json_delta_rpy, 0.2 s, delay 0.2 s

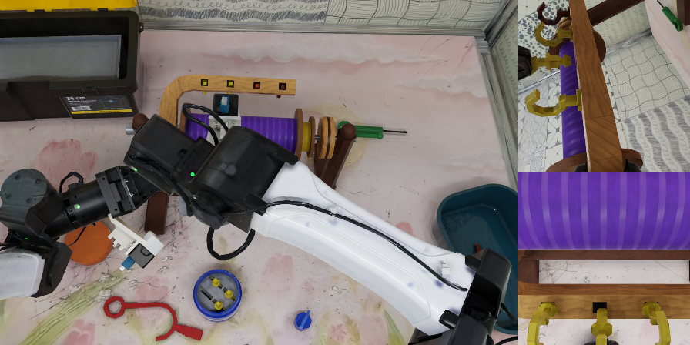R 274 4 220, 47 -3 -88, -4 -100 1, 5. L 311 96 176, 40 -92 2, 39 16 -91, 19. Camera -3 -11 843, 43 -4 -90, -1 -100 4

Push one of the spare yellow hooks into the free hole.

{"right": {"position": {"x": 1.8, "y": -0.6, "z": -3.1}, "rotation": {"roll": 0.5, "pitch": -0.4, "yaw": 0.1}, "grip": 0.00}, "left": {"grip": 0.00}}
